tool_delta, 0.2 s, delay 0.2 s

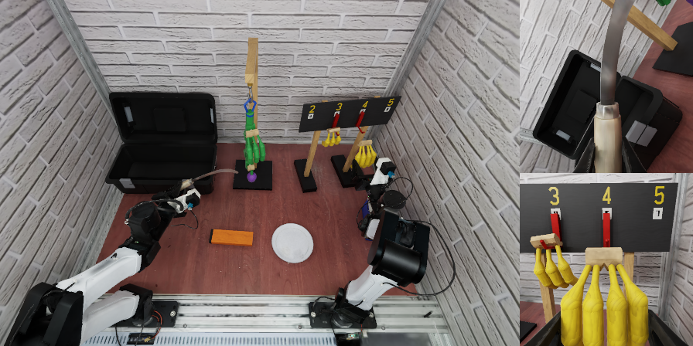R 369 645 560, -14 -22 97, 99 1 15, 74. L -251 695 485, 26 10 96, 48 85 -22, 22. Camera 904, 1 79 62, 100 -1 0

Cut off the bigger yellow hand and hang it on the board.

R532499511493506500496 L500500500500500500478
